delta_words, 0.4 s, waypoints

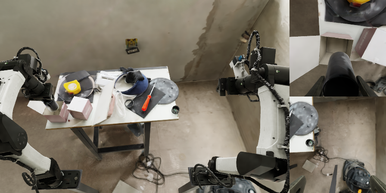R 360 554 419, -3 88 48, 100 1 4, 94. L -460 673 445, -4 99 15, 99 3 10, 46. Camera 863, 1 83 56, 100 -1 0

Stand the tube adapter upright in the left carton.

R right 0 L left 12 up 7 tipaway 2 cw 2 tipright 1 close 11
